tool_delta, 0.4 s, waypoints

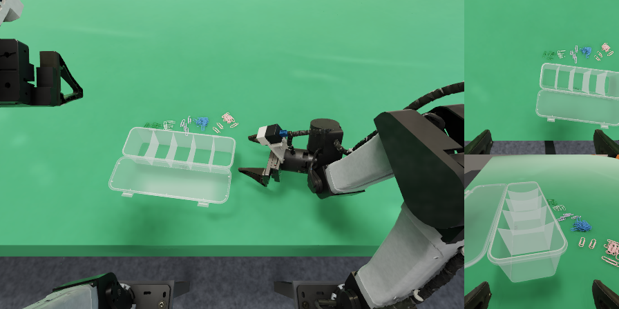R 44 511 270, -93 25 27, 28 1 96, 93. L -267 246 228, 1 87 49, 100 -2 1, 93. Camera 568, 1 89 46, 100 -1 0

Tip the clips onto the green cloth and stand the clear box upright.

R539509471485479506501 L500500500
